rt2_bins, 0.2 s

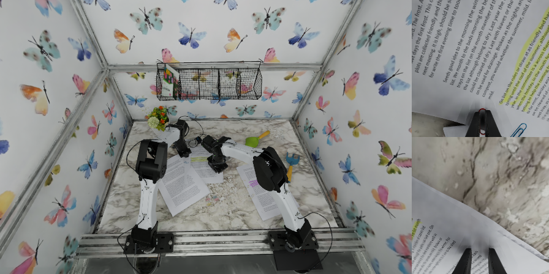R 344 3 15, 4 4 -100, -81 -58 -6, 20. L 442 171 19, 6 -18 -98, -91 -42 3, 7. Camera -122 73 873, 63 -2 -77, -2 -100 0

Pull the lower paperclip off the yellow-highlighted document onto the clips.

0 128 128 128 128 128 128 202 128 128 128 128 128 128 241
